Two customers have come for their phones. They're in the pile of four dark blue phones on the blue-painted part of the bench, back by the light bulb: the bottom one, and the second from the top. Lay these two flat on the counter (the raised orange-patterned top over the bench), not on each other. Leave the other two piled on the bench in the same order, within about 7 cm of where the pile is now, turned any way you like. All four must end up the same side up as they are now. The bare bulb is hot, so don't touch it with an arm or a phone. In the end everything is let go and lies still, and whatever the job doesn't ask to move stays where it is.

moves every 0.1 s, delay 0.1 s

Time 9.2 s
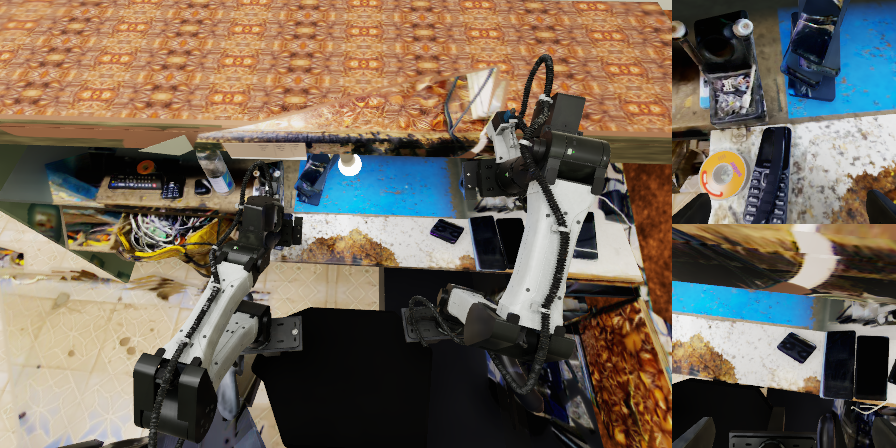C562 R572643351496588547600501508094 L463693358510568572599500486094

L513504530514498498500
L515499536516498497500
L519504538515499497500
L519507539513500497500
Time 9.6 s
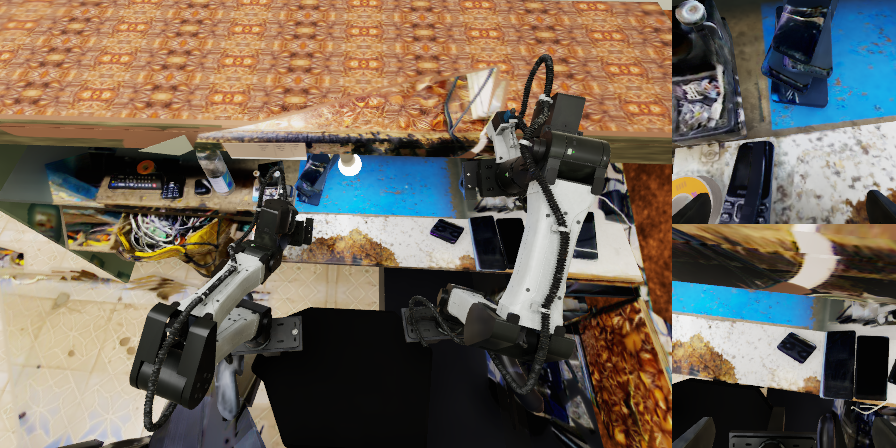C562 R572643351496588547600501508094 L469702364512567574599501484094

L516502538514499497500
L515493539515499496500
L512487533514499497500
L510483532513499497500
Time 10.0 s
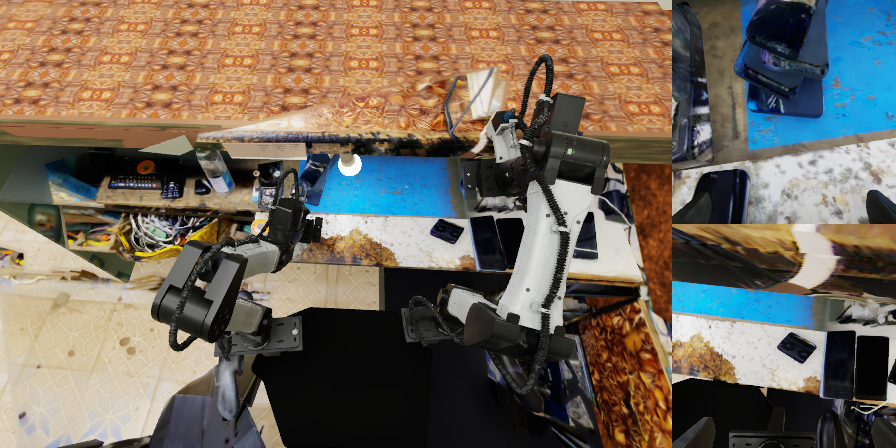C562 R572643351496588547600501508094 L473712370513566574598501482094

L510481532512499497500
L509483531511499497500
L508486526510499498500
L507487523509499498500
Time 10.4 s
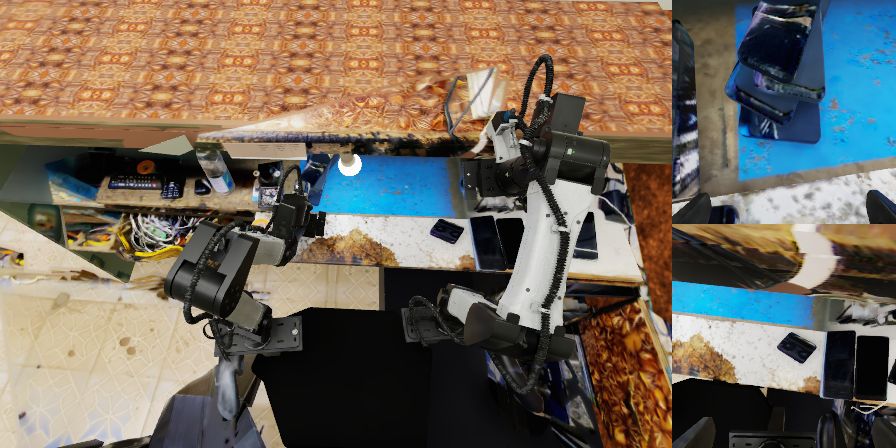C562 R572643351496588547600501508094 L475712376514563576598501481094

L506486520508499498500
L506485520508499498500
L506486520507500499500
L507489520506500499500
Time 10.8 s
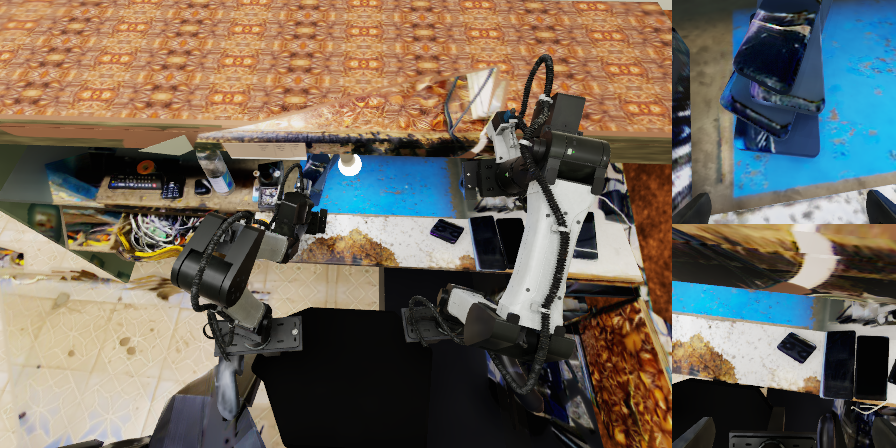C562 R572643351496588547600501508094 L476713378514562577598500481094

L506489517506500499500
L505488515506500499500
L504487512506500499500
L504487512506500499500
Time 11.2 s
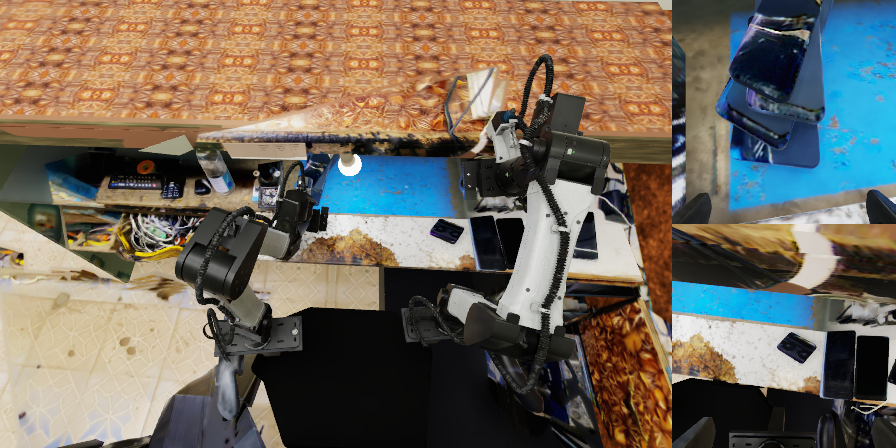C562 R572643351496588547600501508094 L477713380514562577598500481094

L504487512506500499500
L504487512506500499500
L503489510505500499500
L502493506504500500500
L501497503
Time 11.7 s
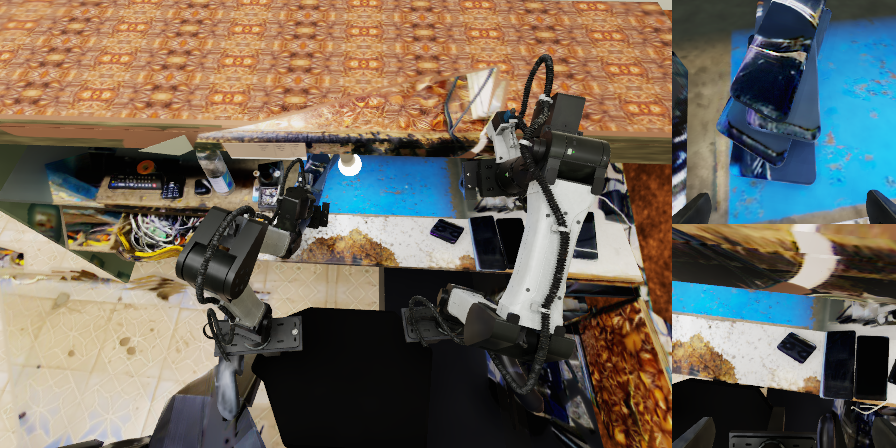C562 R572643351496588547600501508094 L478710383515558580598499481094

hold
hold
hold
hold
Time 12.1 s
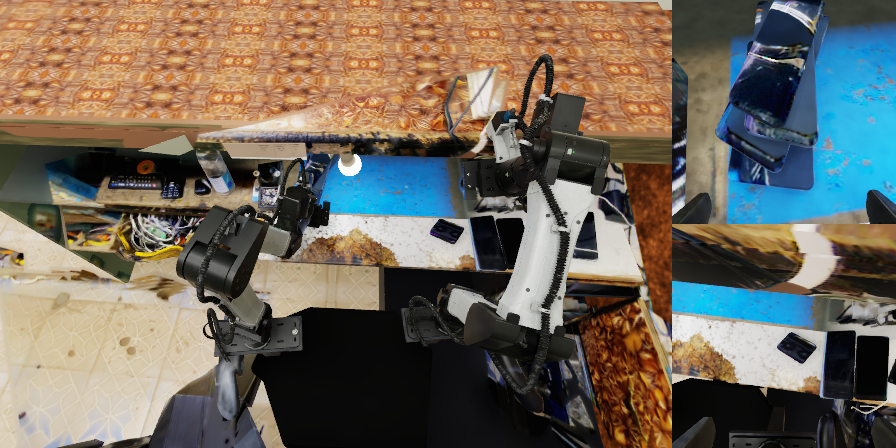C562 R572643351496588547600501508094 L478710383516557580598500481094

L496507505499499500500
L494513509
L492515516497499500500
L491511521496500500500
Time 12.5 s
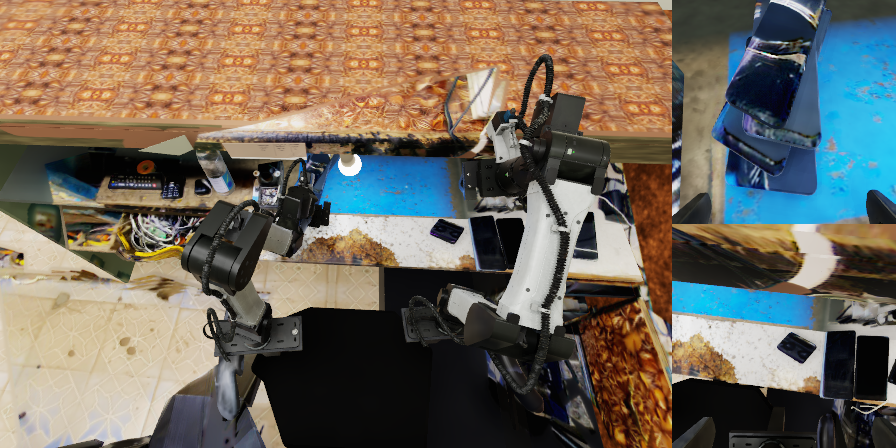C562 R572643351496588547600501508094 L478713384514559580598501482094

L493504525496501499500
L496504523494503499500
L499510515491505499500
L500516509489506500500
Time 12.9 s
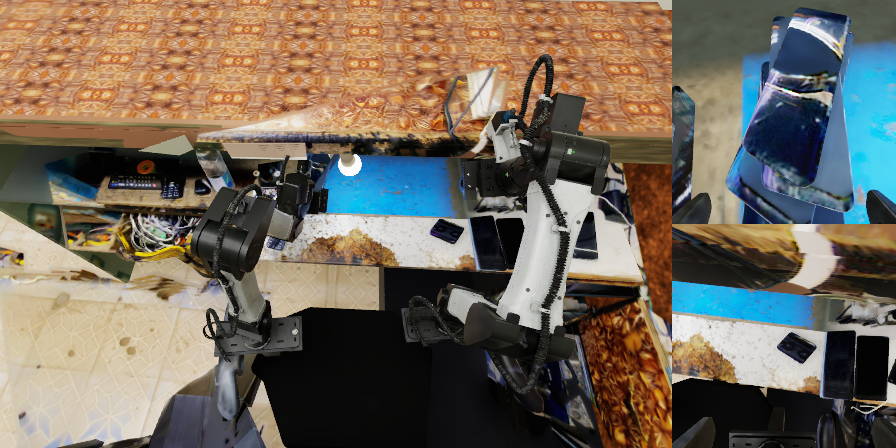C562 R572643351496588547600501508094 L476711395512557582599502484094

L501519505490506500500
L502519505492506499500
L503517507494506499500
L504514508496507498500
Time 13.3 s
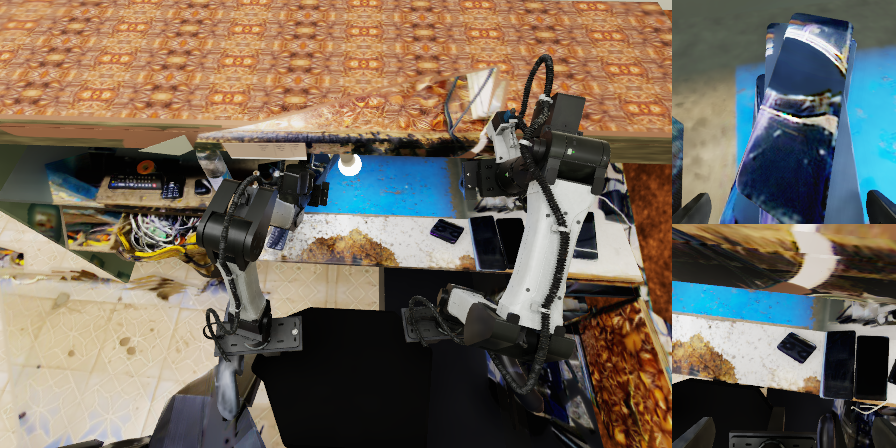C562 R572643351496588547600501508094 L477712401515559580598502480094

L503510506497506498500
L503508505498505498500
L503506506499505497500
L503504508499504497500
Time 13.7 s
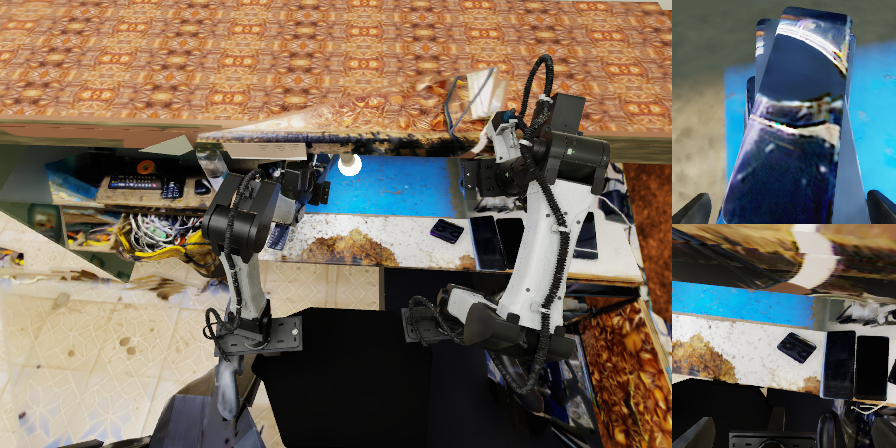C562 R572643351496588547600501508094 L478715403517560578597503477094

L503503508500504497500
L503502505500504497500
L502503505499504497500
L502503505499504497500
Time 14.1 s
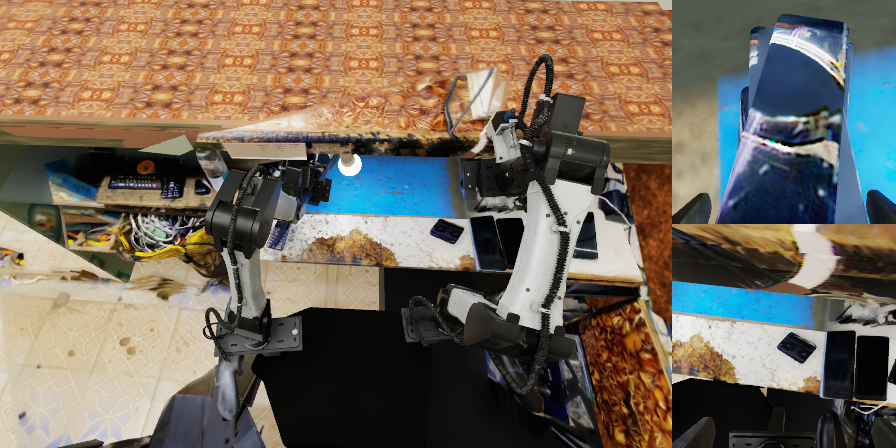C562 R572643351496588547600501508094 L479715406519559579597503475094

L503502507499504497500
L502503503498503497500
L501504500498503497500
L500506498498502498500
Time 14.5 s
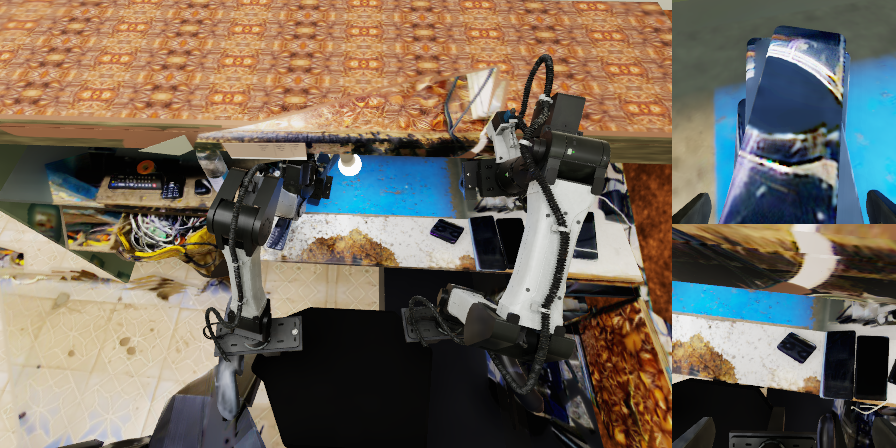C562 R572643351496588547600501508094 L480714408520558579596502474094

L499506497497502498500
L499506497497502498500
L499506497498502498500
L499505497498502498500
L500505497498502498500
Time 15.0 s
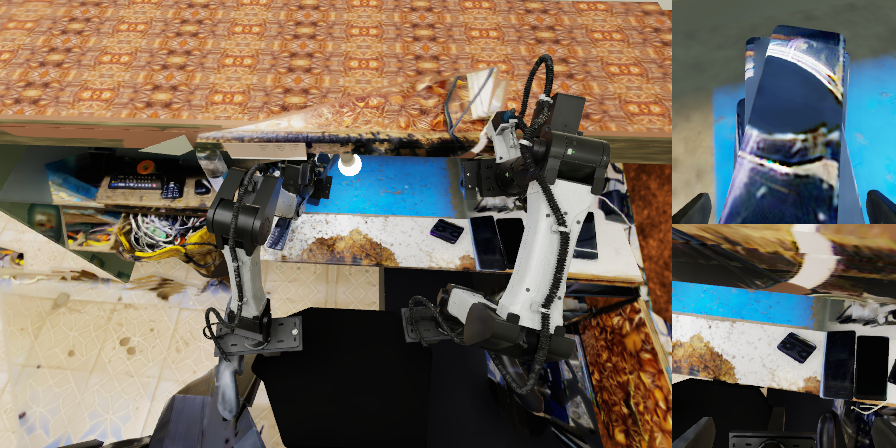C562 R572643351496588547600501508094 L480715408521558579596501473094

L501503498
L501503498
L500503498
L500502498
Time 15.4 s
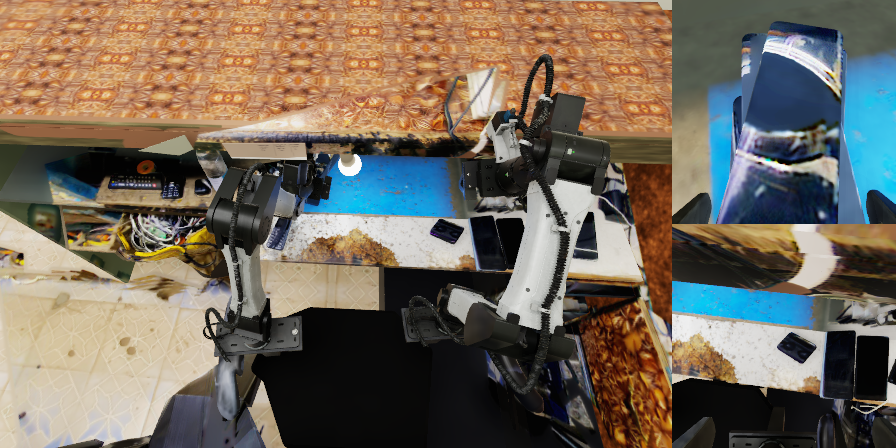C562 R572643351496588547600501508094 L480715408524558578596500471094

L499502498
L499502499
L499501499
L499502499
L499501499
L499502499
L499502499
L499501499
L499501499
L499501499499499501460
L499501499499499501460
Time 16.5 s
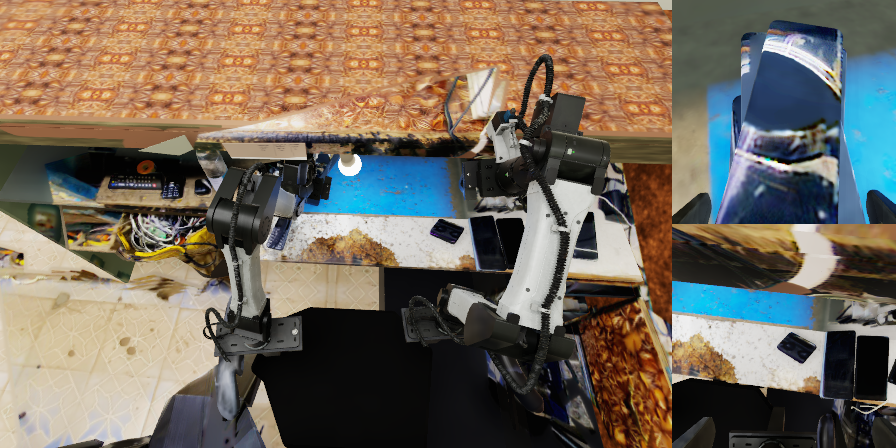C562 R572643351496588547600501508094 L480715408524558578596499471085

L500501498499500501460
L500502498499499500460
L500502498499499500460
L500502498499499500460
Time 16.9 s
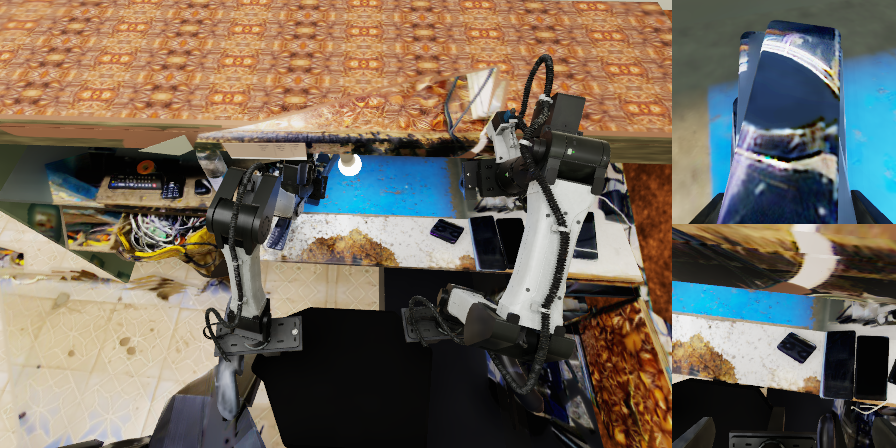C562 R572643351496588547600501508094 L480715408524558578596500471072

L500501498
L500500497499497500490
L499500496499496500490
L497500496499494500490
L497499494499491500490
L496499493499490500490
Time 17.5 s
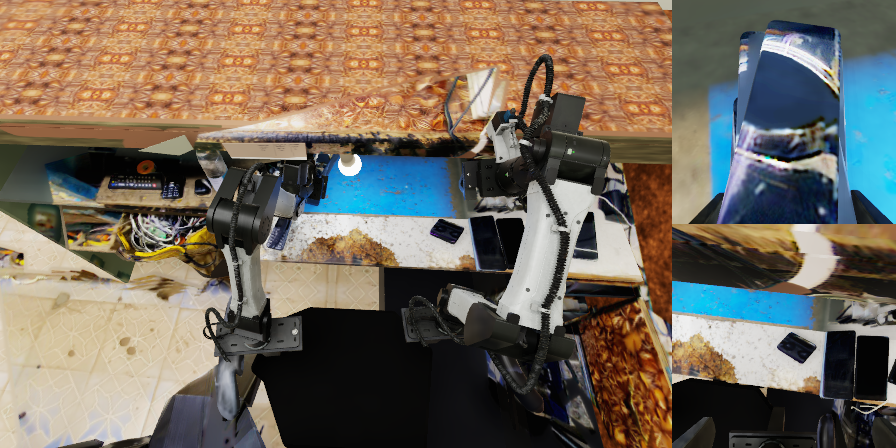C562 R572643351496588547600501508094 L480715408523558578596500472072

L495499492499489500490
L494500492499489500490
L493500492499489500490
L492500492499490500490
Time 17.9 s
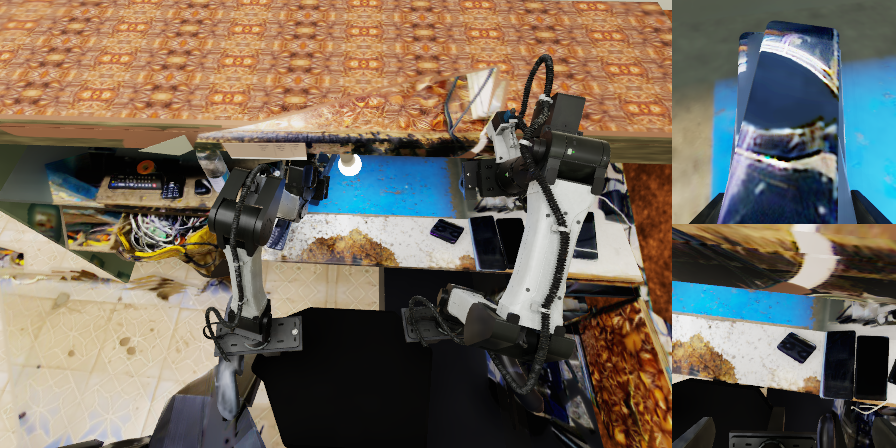C562 R572643351496588547600501508094 L481715408517558580598500479071

L493500492499491500490
L493501493498492500490
L493501493498494500490
L494501494498495500490
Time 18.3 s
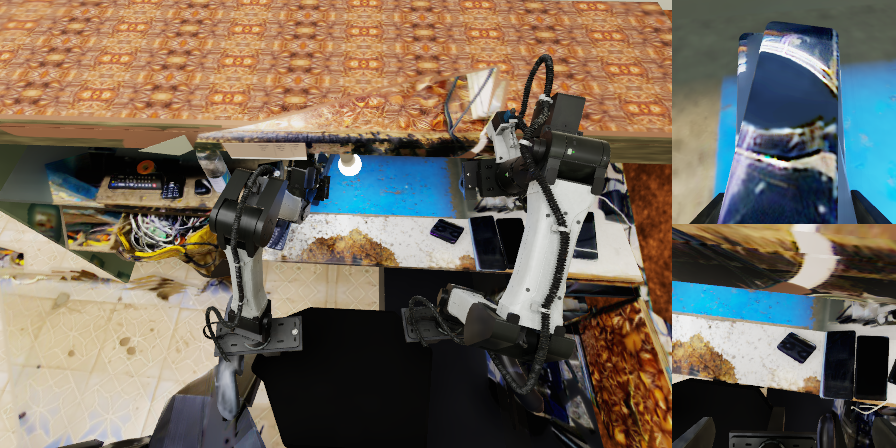C562 R572643351496588547600501508094 L480715407514558581599500483071

L494501494498495500490
L494501494498495500490
L494501494498496500490
L495501495498497500490
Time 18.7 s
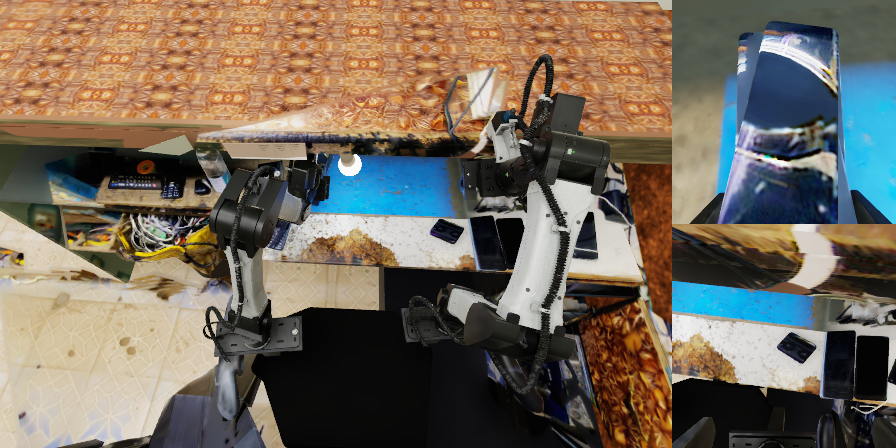C562 R572643351496588547600501508094 L480715406512558581599500486071

L497501497
L499501498
hold
hold
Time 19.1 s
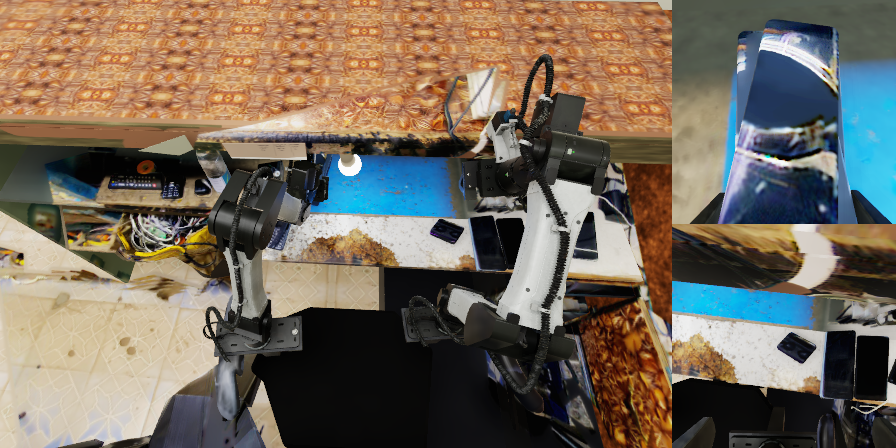C562 R572643351496588547600501508094 L479715406510558580599499488071

hold
hold
L500500500500501501519
L500500500500501501519
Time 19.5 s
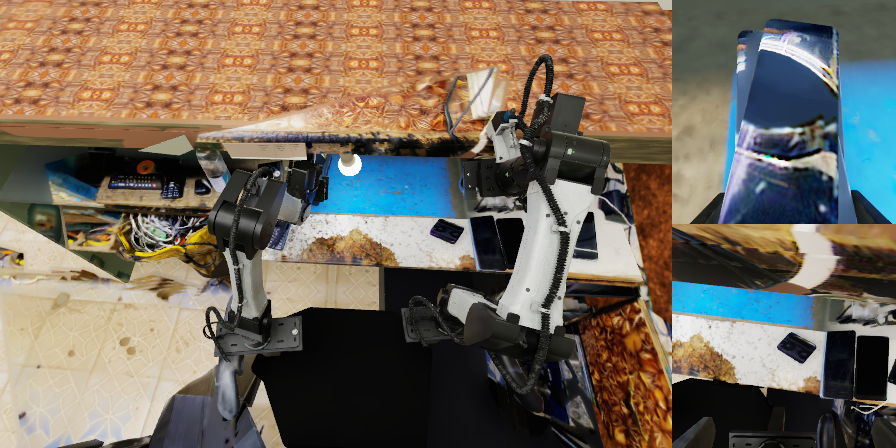C562 R572643351496588547600501508094 L479715406510559580599499488071

L500500501500501501517
L503492507504502499500
L505487510506502499500
L505487510506502499500
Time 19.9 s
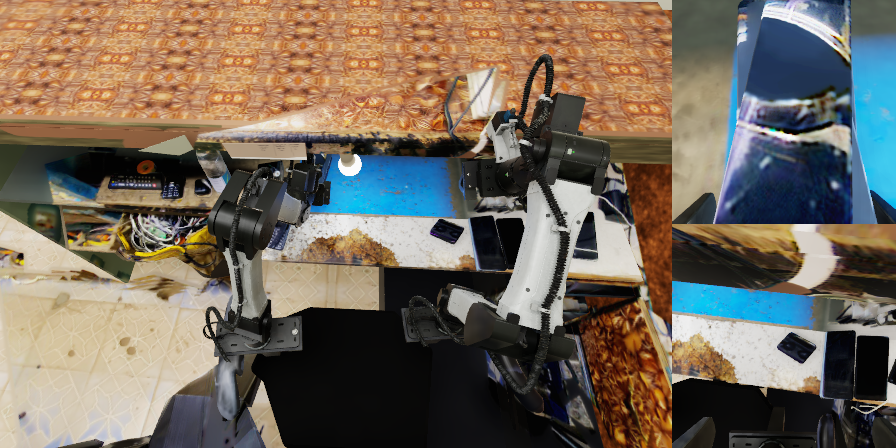C562 R572643351496588547600501508094 L478718403508563577599501489088

L506490512506503498500
L505493513506505498500
L507496514506507498500
L507497513505506499500
L506502512503507499500
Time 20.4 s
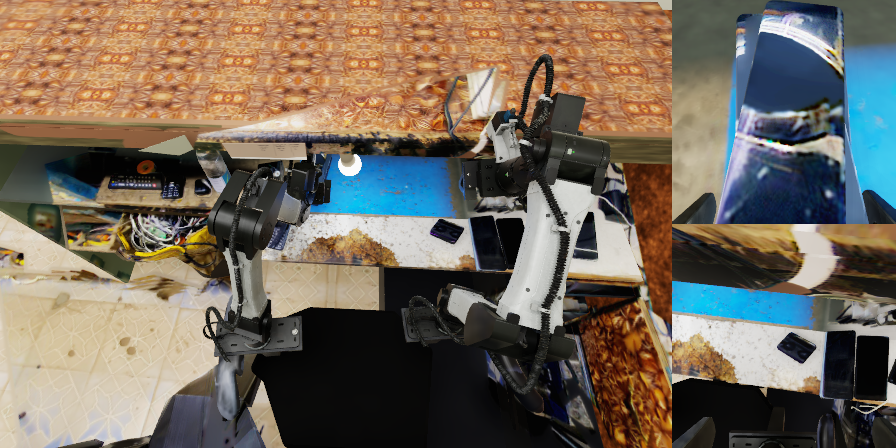C562 R572643351496588547600501508094 L478717404509561579599501487088

L506506512502507499500
L506506511502506499500
L505505509502505499500
L505502508502505498500
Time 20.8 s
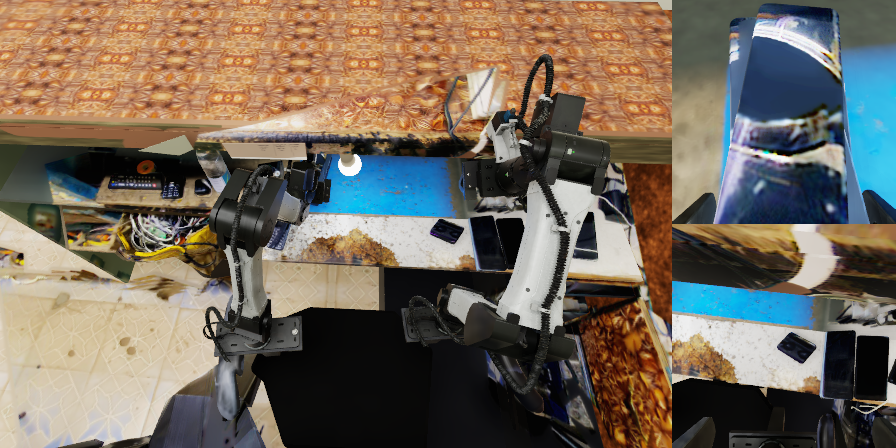C562 R572643351496588547600501508094 L478718405511561579599501484088

L505501508502504498500
L505502508502504498500
L504502508502503499500
L503501506502503499500
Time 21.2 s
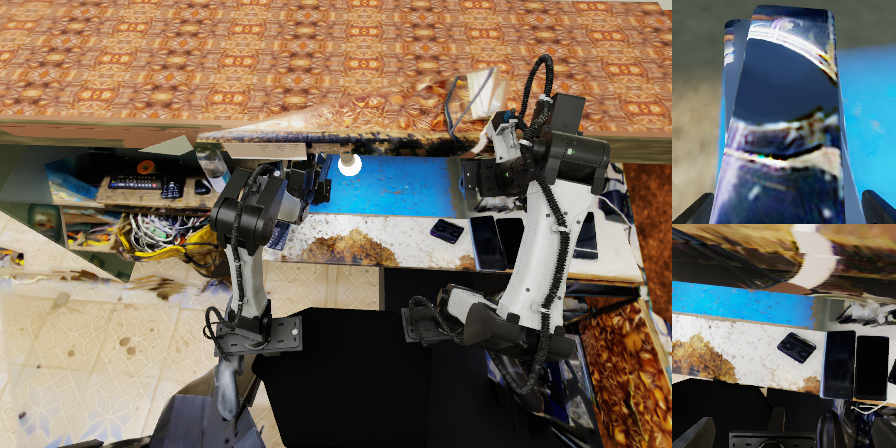C562 R572643351496588547600501508094 L479718406513560579598501483088

L502500503
L502499502
hold
hold
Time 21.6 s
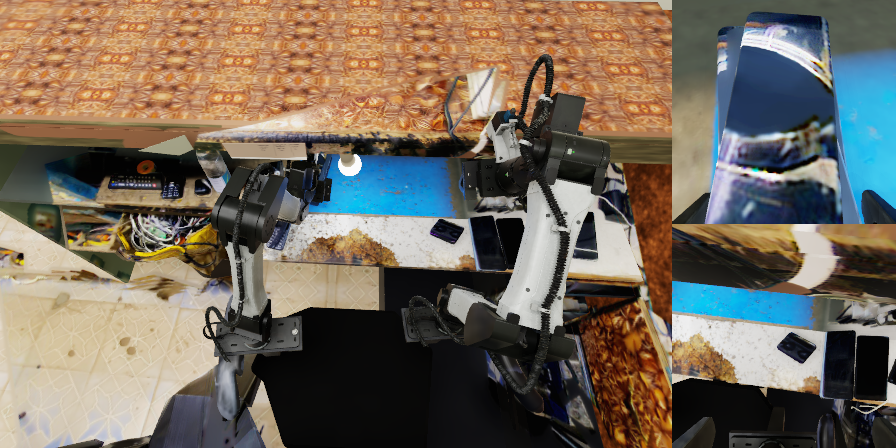C562 R572643351496588547600501508094 L480718407516559580598500481088

hold
hold
L500501500499499500460
L500501500499499500460
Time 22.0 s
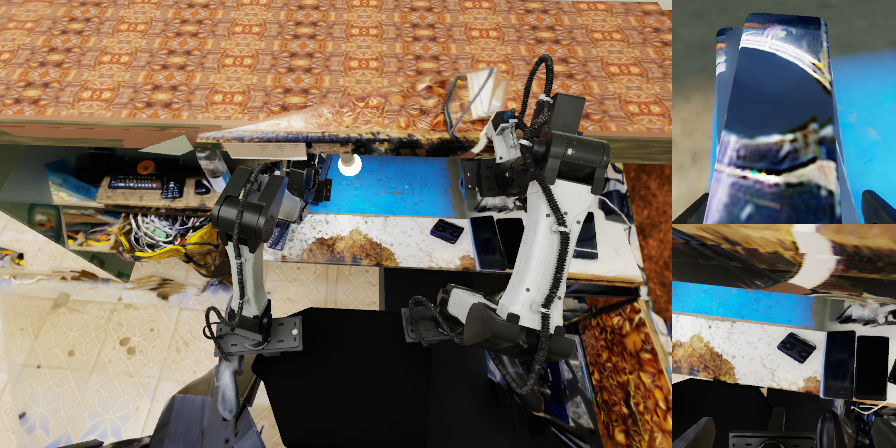C562 R572643351496588547600501508094 L480718408516558580598500480081

L500501499499500500460
L500501499499500500460
L500501499499500500460
L500498499
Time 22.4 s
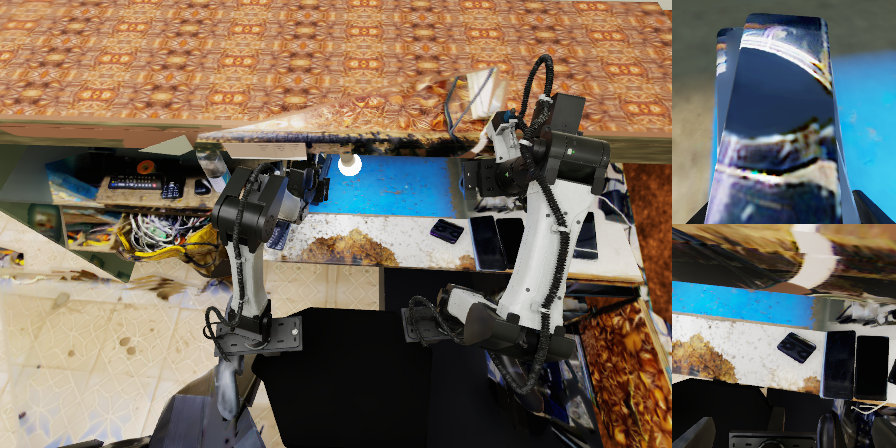C562 R572643351496588547600501508094 L480718408516558580598500480074

L500495499
L500491499
L500488499
L500487499
L499485498
L499486498
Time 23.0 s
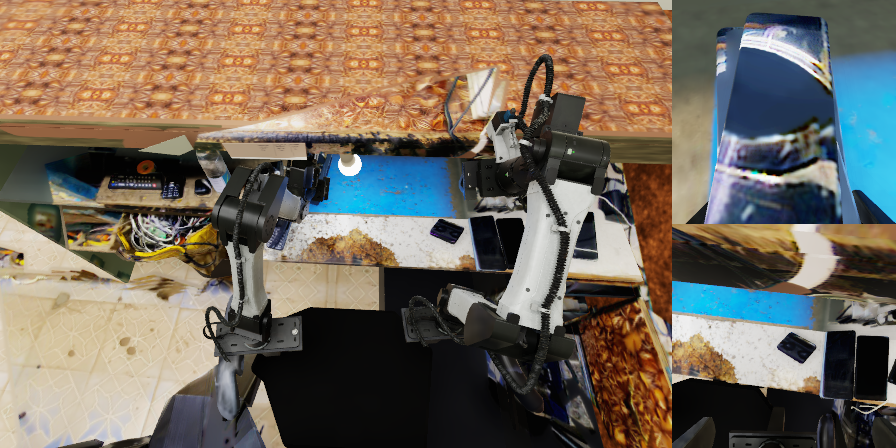C562 R572643351496588547600501508094 L480718408516559579598500480074

L499486497
L499486497
L499486497
L499486497
L499486497
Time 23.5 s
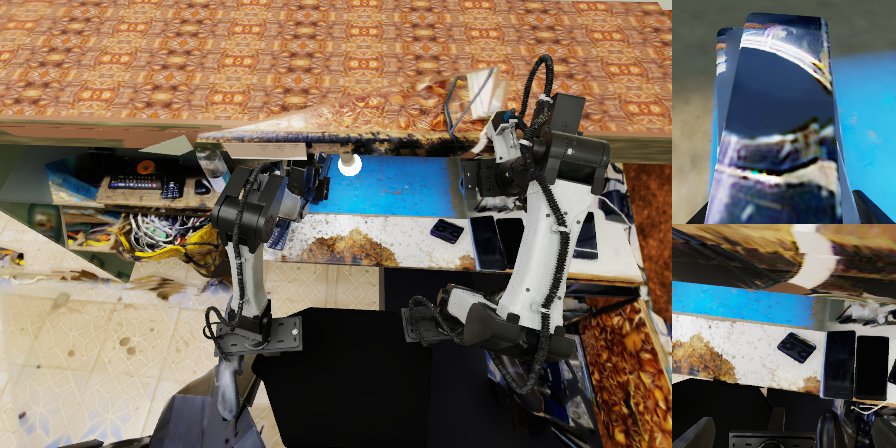C562 R572643351496588547600501508094 L480718408516560579598500480074

L499487498
L500488501
L500489503504500499490
L500490504504500499490
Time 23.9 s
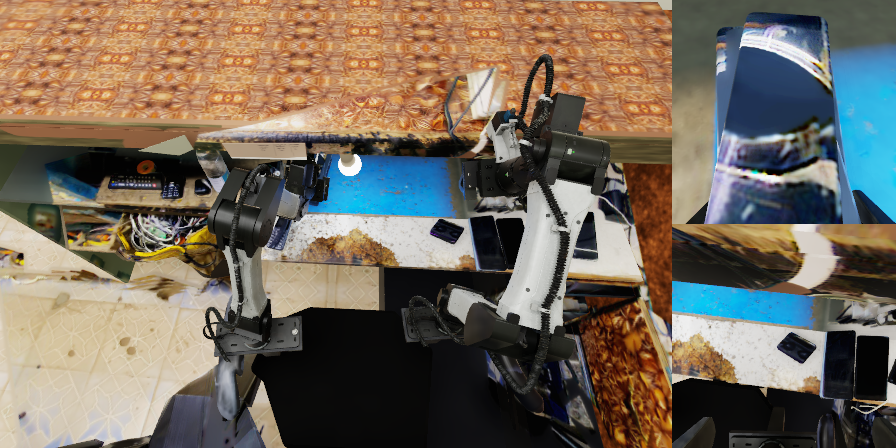C562 R572643351496588547600501508094 L480717406515563577598500480074

L500490505505500499490
L501491505505500499490
L501491505505500499490
L501491505505499499490
L501491506505499499490
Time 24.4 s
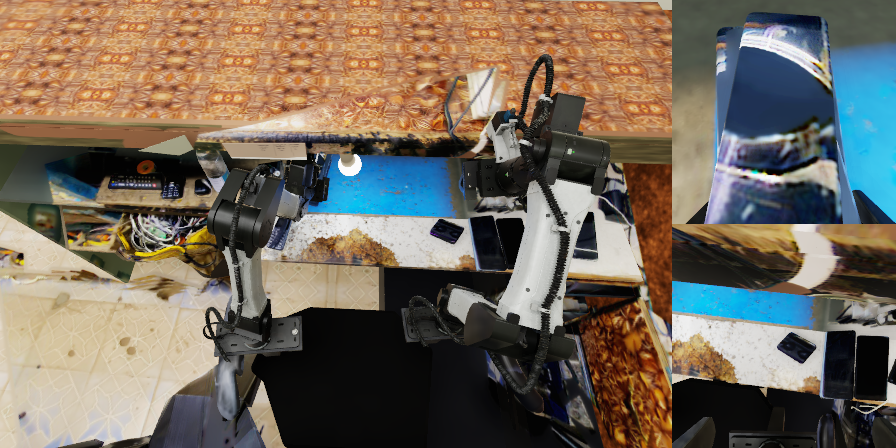C562 R572643351496588547600501508094 L480717406515563576598500480074

L501491506504500499490
L501491506504500499490
L501491506504500499490
L500490502505500499490
L500489498506500499490
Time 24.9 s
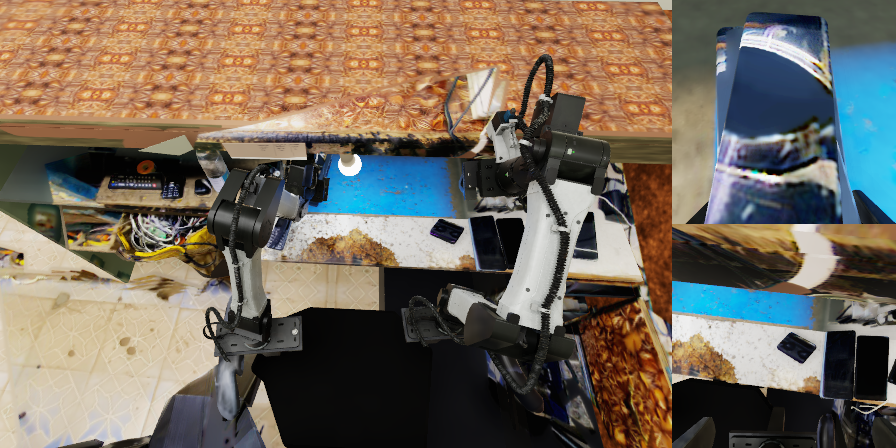C562 R572643351496588547600501508094 L480717406515562577598500480074

L499486491507500499490
L499483487507500499490
L500480481508500499490
L502476478509500498490
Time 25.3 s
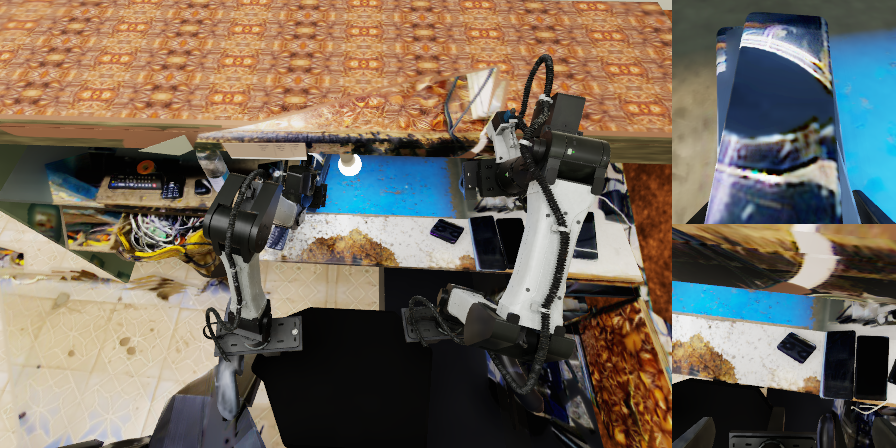C562 R572643351496588547600501508094 L478717400515562577598500480074

L504473474509500498490
L506471473510501498490
L507473484510500498490
L506476483509500498490
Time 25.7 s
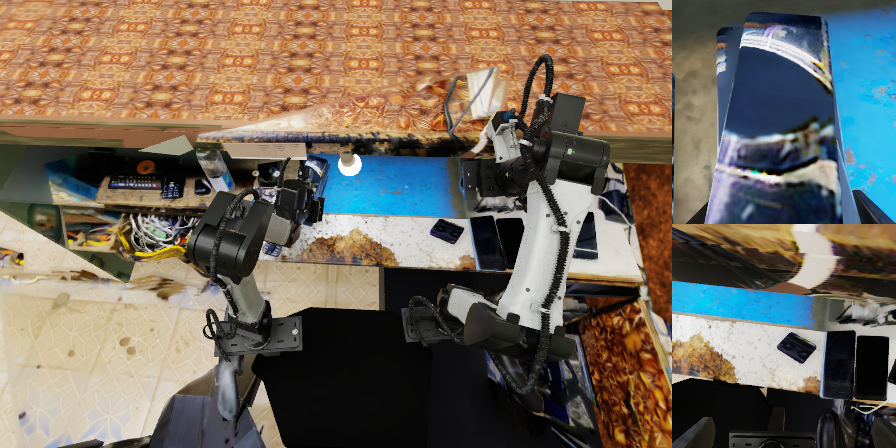C562 R572643351496588547600501508094 L477714387518561577597500478074

L506479479508500499490
L505481477507500499490
L509483474506502498490
L512486473505504498490
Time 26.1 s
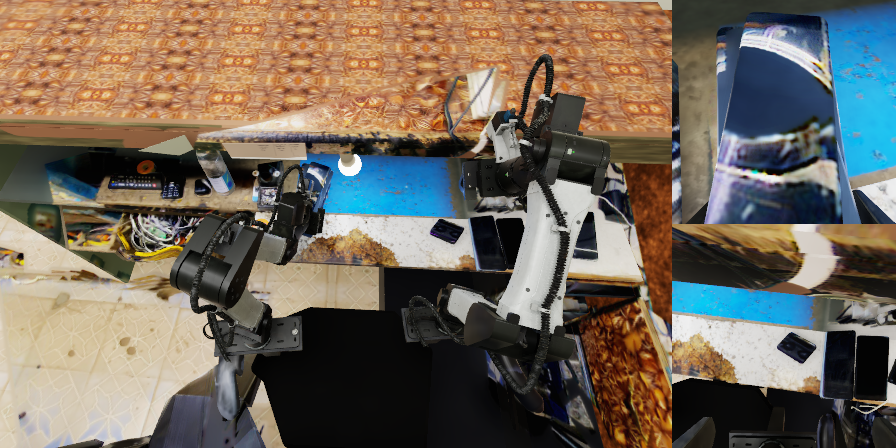C562 R572643351496588547600501508094 L478710377521558579597500474074

L511491473503504499490
L515494470501507500490
L518497469500509500490
L516498473499508501490
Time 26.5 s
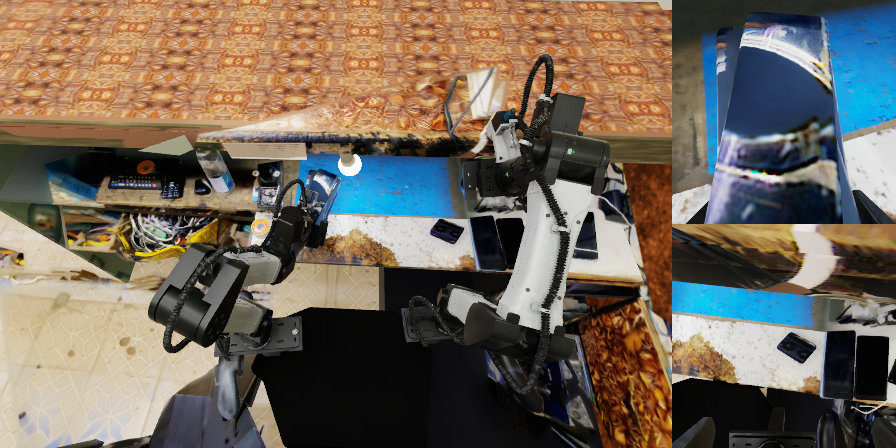C562 R572643351496588547600501508094 L482707367529554579594500466074

L520498472499512501490
L523498471499515501490
L520499477499513501490
L524497475498517501490
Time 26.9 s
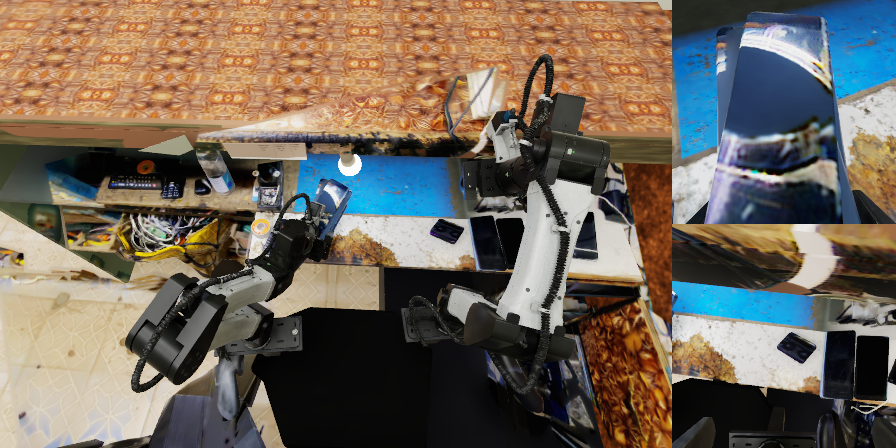C562 R572643351496588547600501508094 L487705357538553576589500455074

L528495473498520501490
L531491468499524501490
L534488465499527501490
L531484467498527501490
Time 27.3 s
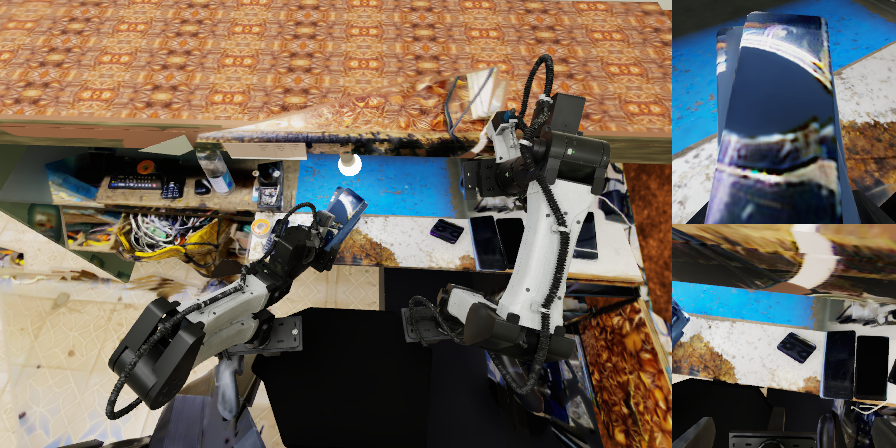C562 R572643351496588547600501508094 L494702349551552568580500440074

L529480469498525502490
L526466476498522501490
L526449482499519500490
L523430489501515498490
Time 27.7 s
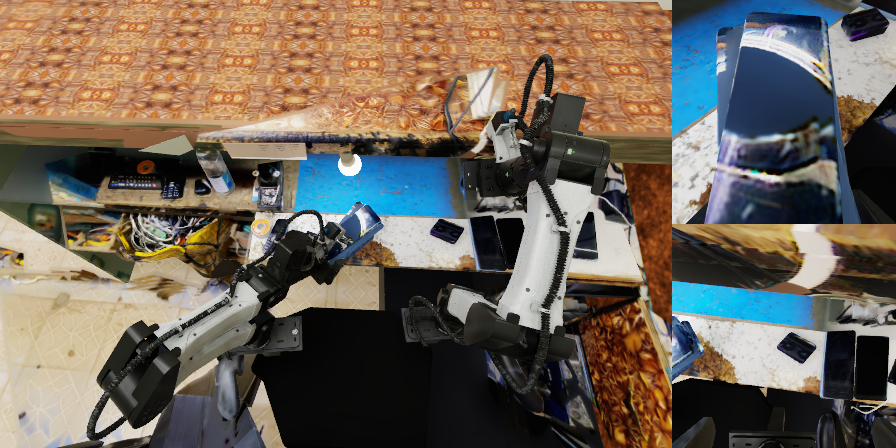C562 R572643351496588547600501508094 L499699340563556554566500425074

L519420492502511498490
L514418492501509498490
L510421492499507500490
L508425491497506501490
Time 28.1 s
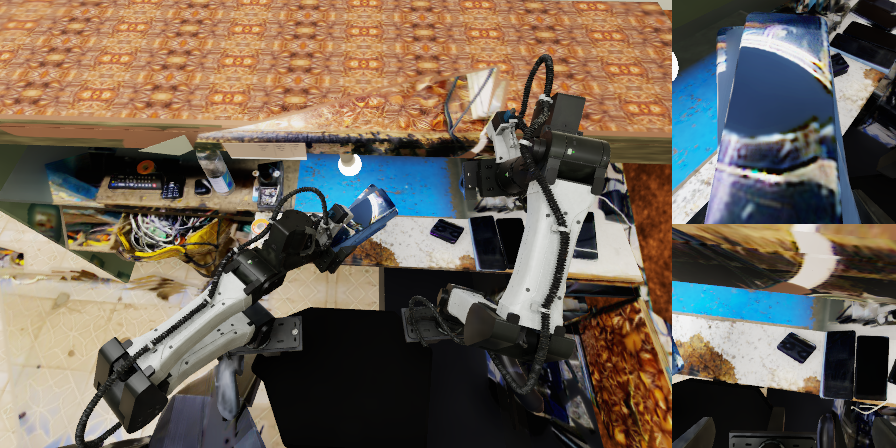C562 R572643351496588547600501508094 L503675339568551552560501420074

L507427491496506501490
L508430492495506502490
L508432493495506502490
L508433494495505502490
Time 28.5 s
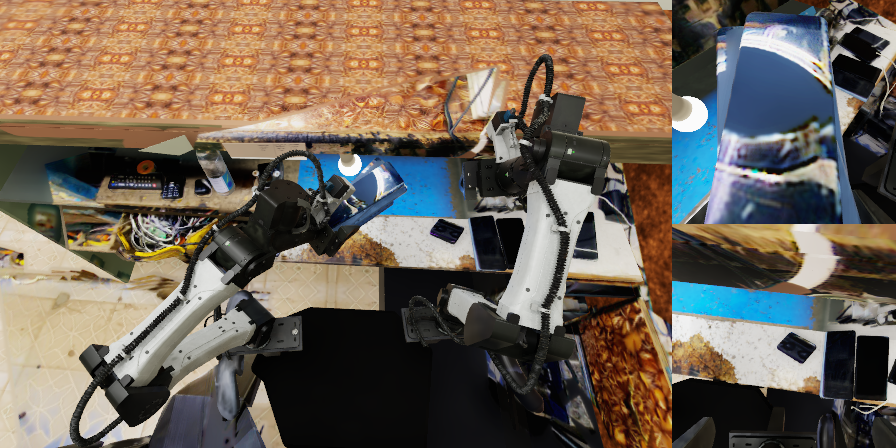C562 R572643351496588547600501508094 L503650339570550552559502419074

L508433495496505502490
L507440502496503502490
L506447510496500502490
L503461524495496502490
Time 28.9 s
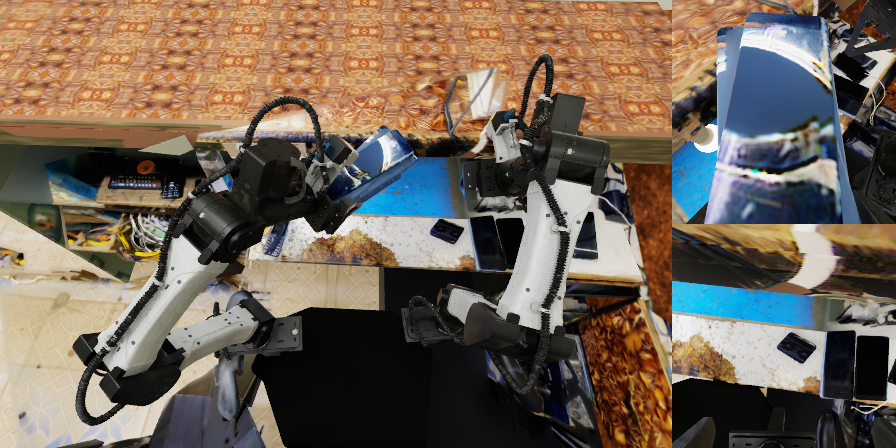C562 R572643351496588547600501508094 L503627339570550552559502419074

L500472537495491502490
L498485546495488502490
L498492548496488502490
L497495547497488501490
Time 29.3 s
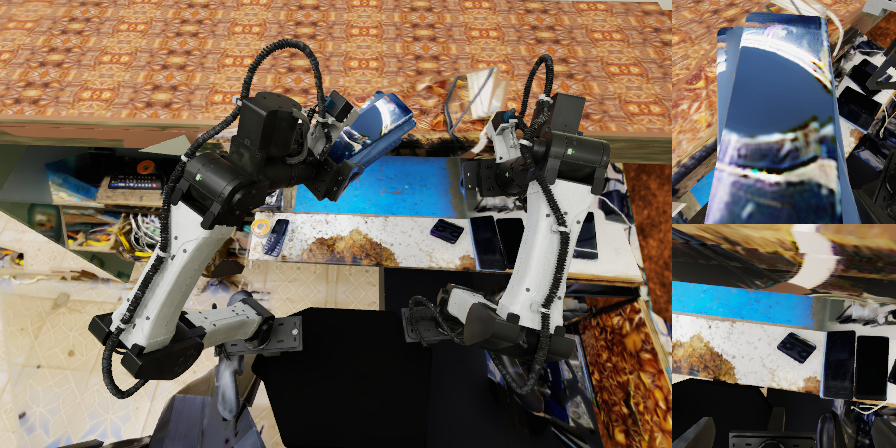C562 R572643351496588547600501508094 L503618349564552556566501425074

L496494548498487500490
L495492550499487499490
L495490550500487498490
L495491552501487498490
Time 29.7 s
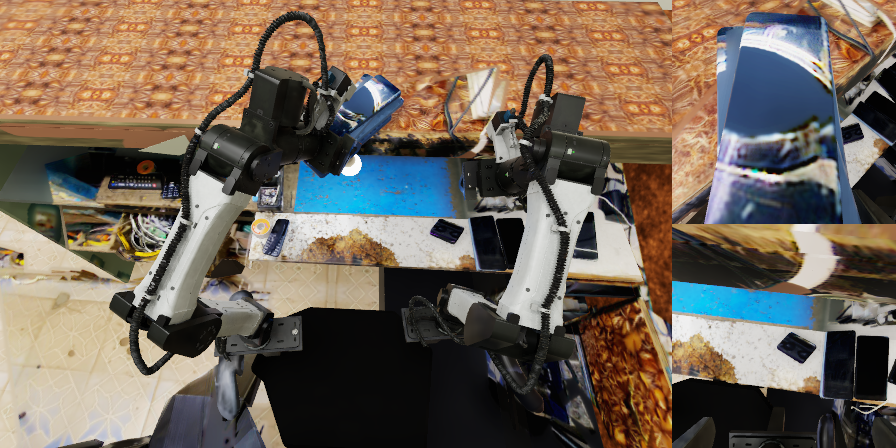C562 R572643351496588547600501508094 L501619362555556562574500433074

L495491553501488498490
L496490552502488498490
L495489554503488497490
L495490555503488497490
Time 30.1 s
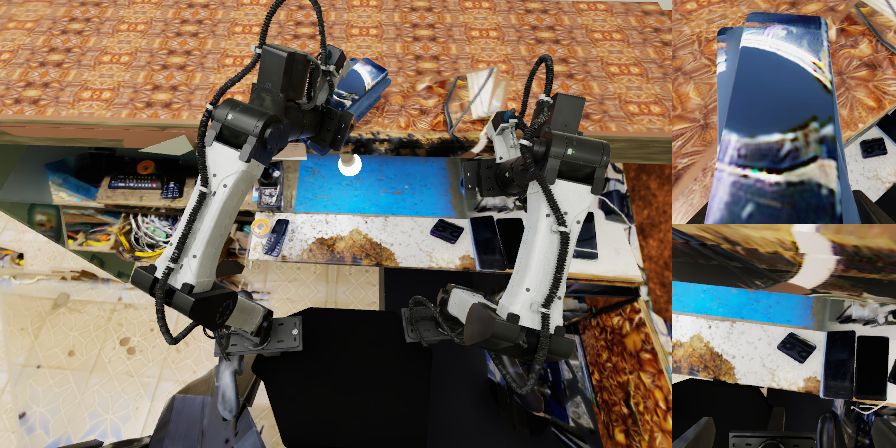C562 R572643351496588547600501508094 L498620375547558566581500442074

L495489554504488497490
L495491556504488498490
L495494556504488498490
L496493549504490498490
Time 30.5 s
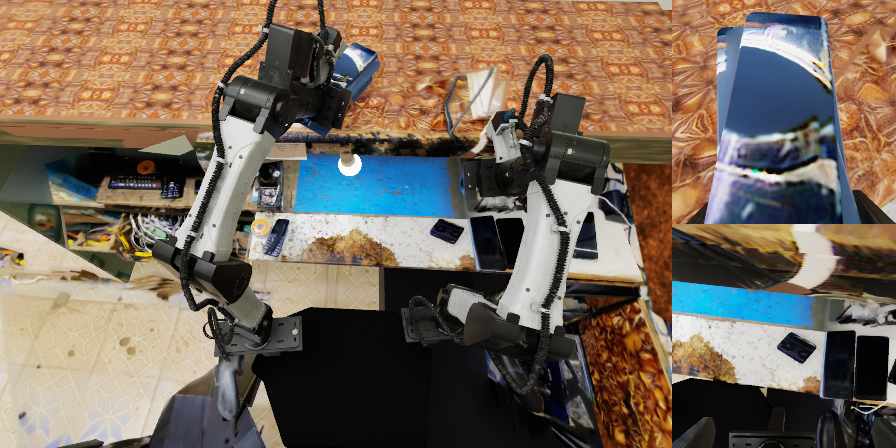C562 R572643351496588547600501508094 L497621388540560569587500450074

L496498544503491498490
L496499539503492498490
L497499536503493498490
L499496529504494498490
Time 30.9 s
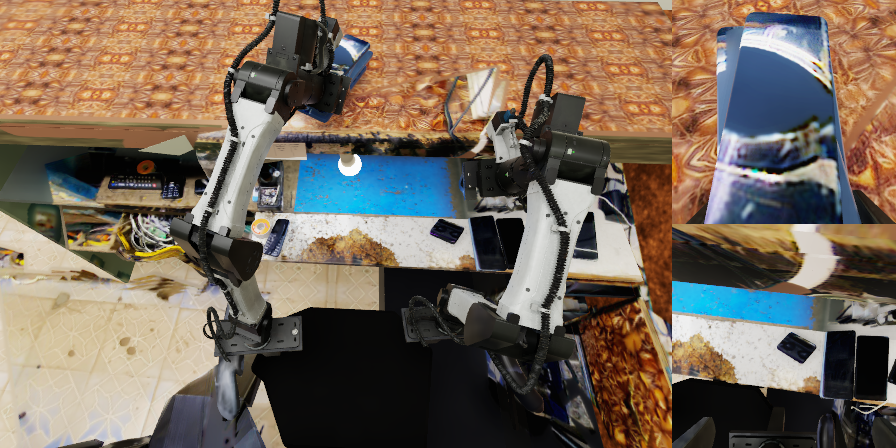C562 R572643351496588547600501508094 L495624398535561571590500456074

L500498525504495498490
L501499522504496498490
L501500523504496498490
L501503524504496498490
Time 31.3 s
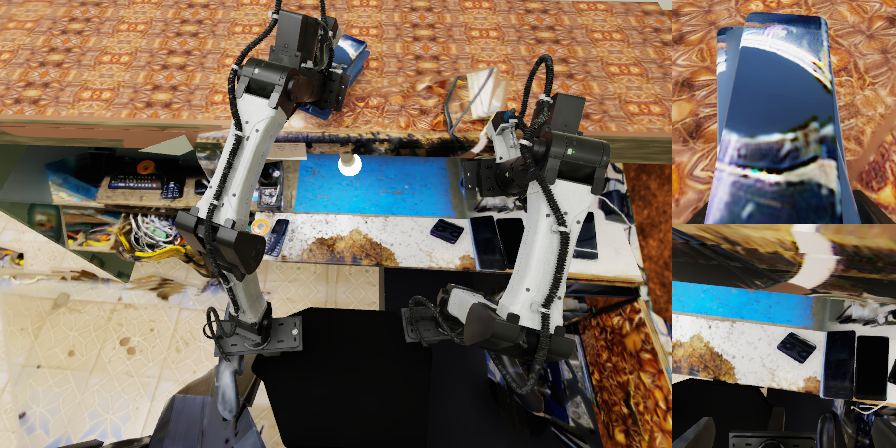C562 R572643351496588547600501508094 L495625401533562571591500458074

L501504524503496498490
L502507523503496499490
L502509522502497499490
L502510521502497499490
